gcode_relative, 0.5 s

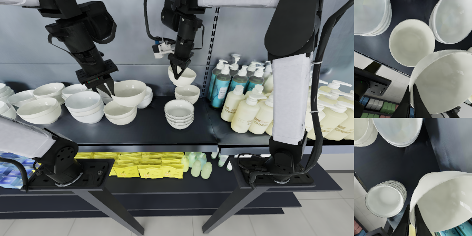R 319 -11 183, 16 18 -97, 91 -41 7, 6. L 193 211 172, 18 -9 -98, 56 -81 18, 3. Camera -174 2 389, 75 -3 -66, -2 -100 2

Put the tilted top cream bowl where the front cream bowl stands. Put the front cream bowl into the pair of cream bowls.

T1 G91 G1 X-51.1 Y31.9 Z-1.5 A-2.7 B-1.0 C7.8 S0.0
T2 G91 G1 X10.0 Y25.9 Z-5.3 A-0.3 B0.3 C1.4 S0.0
